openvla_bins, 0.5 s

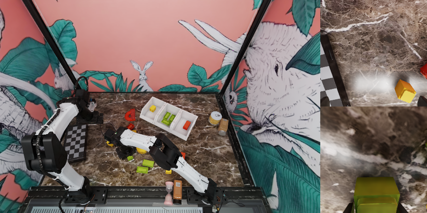R -189 295 884, 1 65 76, 85 -41 33, 40. L -391 93 868, -2 44 90, 100 -1 3, 91. Camera 887, 1 -63 -77

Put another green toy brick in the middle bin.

131 103 106 134 117 134 0 128 128 128 128 128 128 255
